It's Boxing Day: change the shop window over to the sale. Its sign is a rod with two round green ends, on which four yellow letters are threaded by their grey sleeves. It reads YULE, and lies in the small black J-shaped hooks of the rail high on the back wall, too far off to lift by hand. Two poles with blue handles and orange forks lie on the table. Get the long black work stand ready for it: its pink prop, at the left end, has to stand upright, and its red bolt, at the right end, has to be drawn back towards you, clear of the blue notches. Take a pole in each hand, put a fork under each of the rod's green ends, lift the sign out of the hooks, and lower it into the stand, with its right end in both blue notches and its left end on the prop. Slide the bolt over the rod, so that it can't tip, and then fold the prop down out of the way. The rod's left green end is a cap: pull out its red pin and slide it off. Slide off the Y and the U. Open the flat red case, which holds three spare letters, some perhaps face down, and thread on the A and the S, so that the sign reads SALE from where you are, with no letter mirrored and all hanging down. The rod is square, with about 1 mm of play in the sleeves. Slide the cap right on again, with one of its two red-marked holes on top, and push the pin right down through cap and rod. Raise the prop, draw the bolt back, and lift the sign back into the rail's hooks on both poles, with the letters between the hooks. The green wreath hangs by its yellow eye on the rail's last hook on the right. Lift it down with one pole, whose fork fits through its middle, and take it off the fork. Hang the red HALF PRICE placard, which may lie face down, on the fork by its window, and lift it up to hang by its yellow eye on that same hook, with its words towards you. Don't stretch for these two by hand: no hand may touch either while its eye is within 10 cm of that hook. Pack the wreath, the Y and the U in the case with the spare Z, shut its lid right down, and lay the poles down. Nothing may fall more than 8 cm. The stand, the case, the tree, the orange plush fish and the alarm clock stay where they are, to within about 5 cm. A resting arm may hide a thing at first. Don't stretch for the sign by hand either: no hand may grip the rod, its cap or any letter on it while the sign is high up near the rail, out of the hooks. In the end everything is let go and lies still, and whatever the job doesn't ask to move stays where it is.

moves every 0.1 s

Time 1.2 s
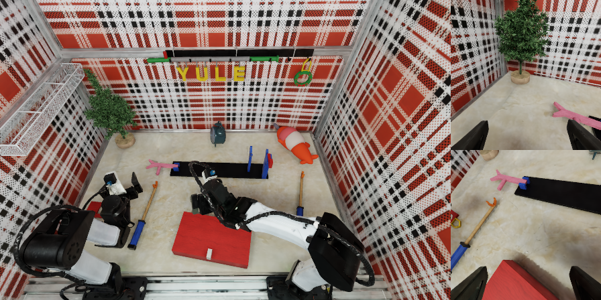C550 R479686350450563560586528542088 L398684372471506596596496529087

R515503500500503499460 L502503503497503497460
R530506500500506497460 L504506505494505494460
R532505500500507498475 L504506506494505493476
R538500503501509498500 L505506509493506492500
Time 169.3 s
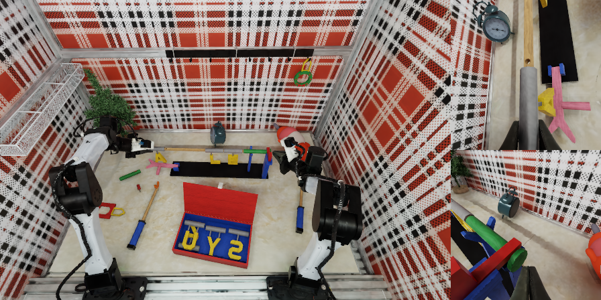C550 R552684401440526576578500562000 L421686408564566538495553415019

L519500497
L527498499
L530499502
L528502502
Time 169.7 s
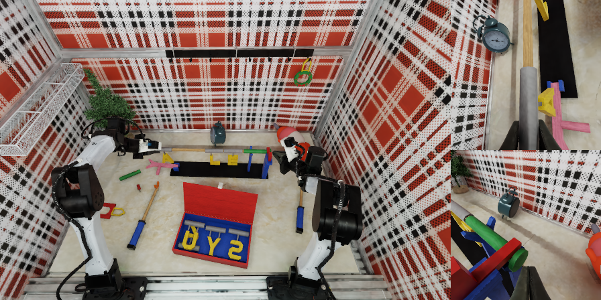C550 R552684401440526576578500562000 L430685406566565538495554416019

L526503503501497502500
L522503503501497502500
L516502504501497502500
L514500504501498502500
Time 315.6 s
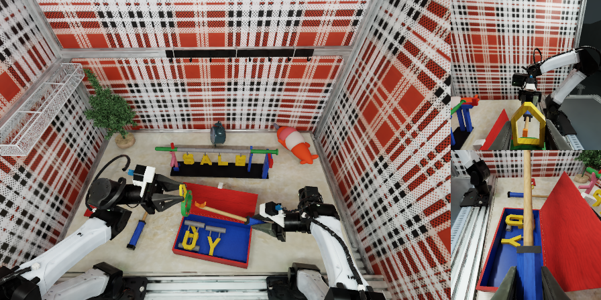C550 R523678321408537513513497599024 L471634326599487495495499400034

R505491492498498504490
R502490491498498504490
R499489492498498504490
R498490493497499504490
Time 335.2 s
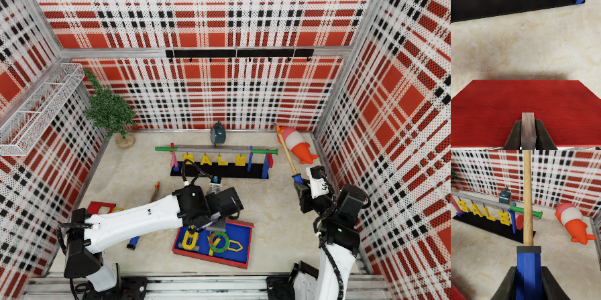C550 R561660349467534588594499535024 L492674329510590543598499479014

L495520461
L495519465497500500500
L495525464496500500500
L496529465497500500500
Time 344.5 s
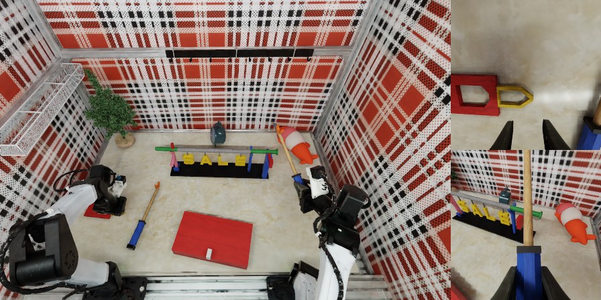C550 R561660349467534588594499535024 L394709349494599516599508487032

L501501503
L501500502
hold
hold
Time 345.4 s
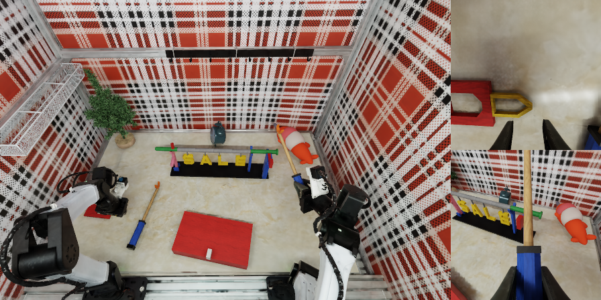C550 R561660349467534588594499535024 L395714350496599515599506486032

L498512505
L498511505
L498508503
L499507503
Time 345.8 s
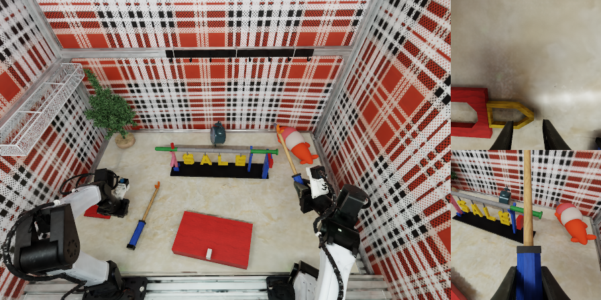C550 R561660349467534588594499535024 L394717351496599516599507487032

L499507503
L499509502
L499510501
L499507501
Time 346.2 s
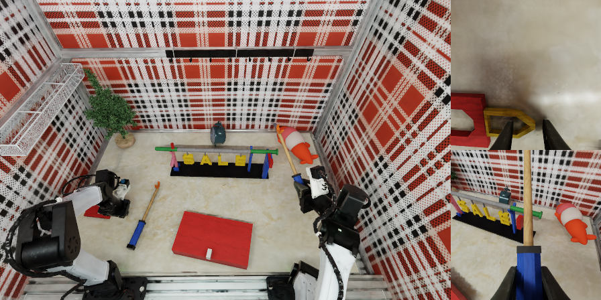C550 R561660349467534588594499535024 L394719351496599516599507487032

L499504501
L499503501
L500503499
L500503499
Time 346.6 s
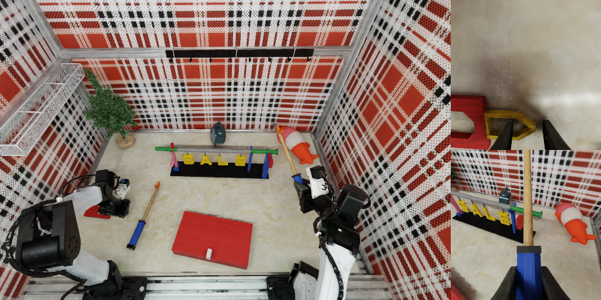C550 R561660349467534588594499535024 L394720352496598517599507487032

L500503499
L500503499
L500503499
L500502498
L500503498
L500503498
L500502498
L500503498
L500503498
L500503498499500501476
L500503498499500501476
L499502498499500501487
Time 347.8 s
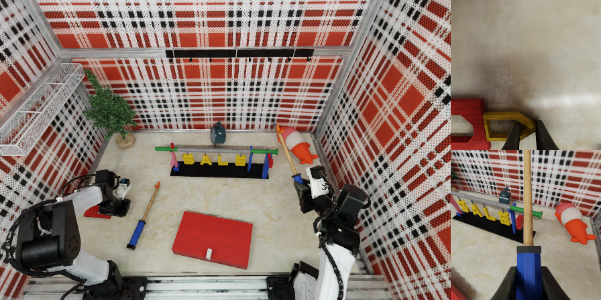C550 R561660349467534588594499535024 L395720352497598518599506486016

L499502497498500501493
L499502497498500501493
L499502497498499501493
L499490497
L499477497
L499464497
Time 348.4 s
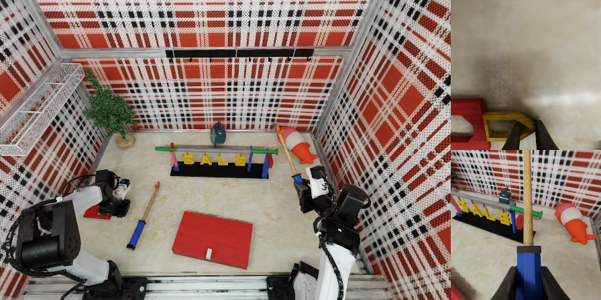C550 R561660349467534588594499535024 L395719351497599515599505486015

L500452501
L505443502503499498490
L510441498504499494490
L512454494502498493490
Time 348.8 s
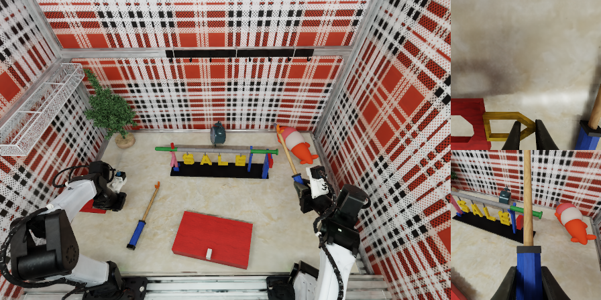C550 R561660349467534588594499535024 L395706352497598517599505486015

L522459489501497486490
L530461487501496481490
L526466491502496483490
R494504498500494500490 L529462491504495481490
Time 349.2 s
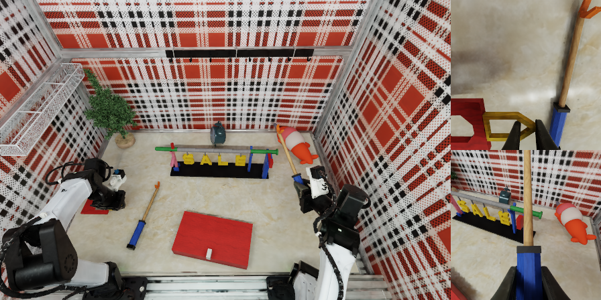C550 R561660349467534588593499536024 L401699349510598516599492488015

R488508495500489500490 L532459491504495478490
R487508495500489500490 L527464493504495482490
R482514492499484500490 L530460493505495480490
R478519490498480501490 L534458491505495478490
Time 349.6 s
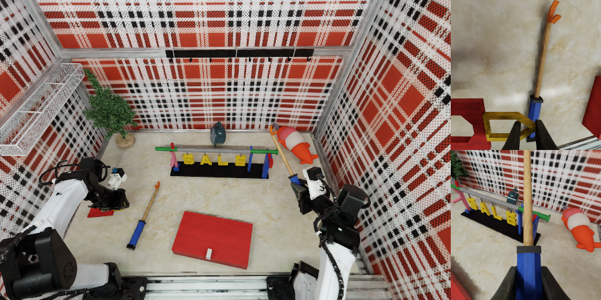C550 R558660348458533585589495545024 L408693346525595517597476492015

R481518490497483502490 L528462493505496481490
R478519488497481502490 L531459492505496479490
R474518486498479502490 L534457491505496478490
R477516487498481502490 L530461492504496481490
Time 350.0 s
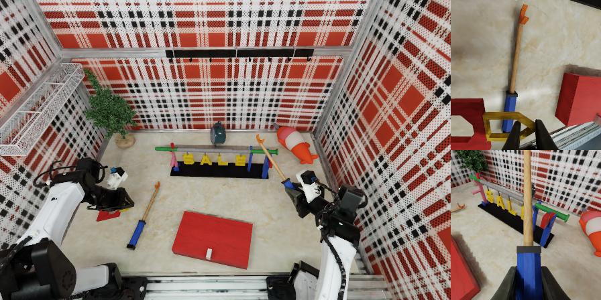C550 R553665346446534577580495559024 L415686344541589520591460495015

R475517486498479503490 L533457491505496479490
R471517485498477503490 L536454490505496476490
R474513486499480503490 L531460492504497480490
R473512485499479503490 L533457490505497478490
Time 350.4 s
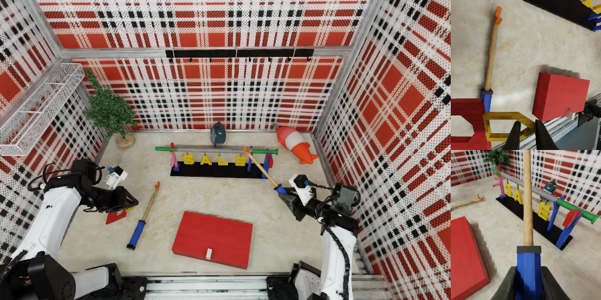C550 R548671344433536565569497572024 L422679341554581524583445498015

R473511484500477503490 L536455489504497476490
R476506485500481503490 L531460491504497480490
R475505485500480504490 L534458488504497478490
R473504483501478504490 L536457487503497476490
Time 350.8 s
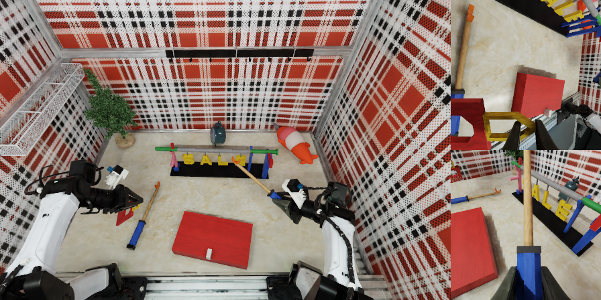C550 R543675342423538552555497584024 L429671339565571528573432500015

R476501485501481504490 L531463487503498479490
R476503484500480505490 L533461487503498477490
R474503483500479505490 L534459487503497475490
R478501485499482505490 L529464489503498479490
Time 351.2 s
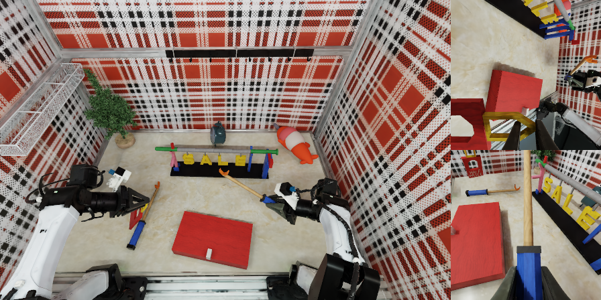C550 R537679340415538536537496593024 L437665336576558531560420503015

R477503484498482505490 L530458489505498477490
R476503482498480506490 L532455490505497475490
R479501485497484506490 L527462491504499479490
R478502484496483506490 L528456490505498478490
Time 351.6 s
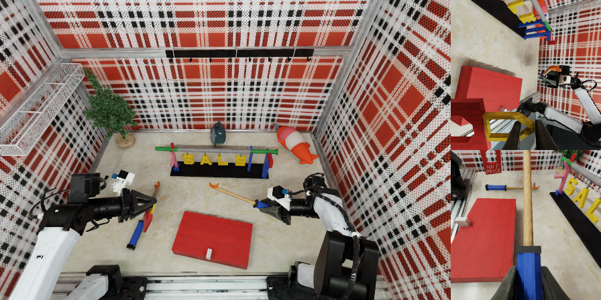C550 R532683338410539521521495598024 L444659332583545534547412503015

R477501482497482506490 L529452492505498476490
R480499484496484506490 L525460492504498480490
R482501484495485506490 L522456492505497480490
R483499484495487505490 L518455496506496482490
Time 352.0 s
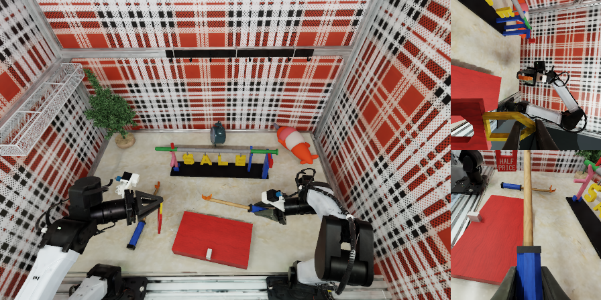C550 R527686335408538506503493600024 L452651329589528536529404503015

R482499484494486505490 L517459497506495483490
R485498485493489505490 L514462496506496485490
R486496487492493504490 L510464497507495486490
R486494487492496504490 L507466498507496488490
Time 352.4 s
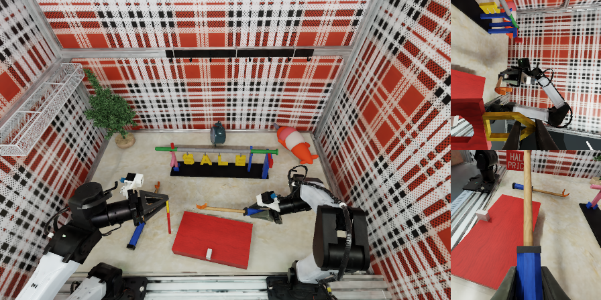C550 R523687334407538496492491599024 L457647328591519538519402504015

R486493488491497504490 L505469497507497490490
R487492490491499503490 L504470497507497491490
R488492490491500504490 L504472495507498491490
R488491490492500504490 L504473494507498492490
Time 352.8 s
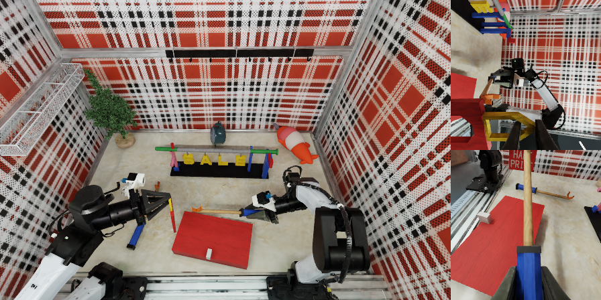C550 R519687333408538493488490599024 L459645328591513540512401505015

R488492489491500504490 L503473494507498492490
R490494489490500504490 L501474494508498493490
R493494489490501504490 L499476495508499494490
R495494489490501504490 L499478495507499495490
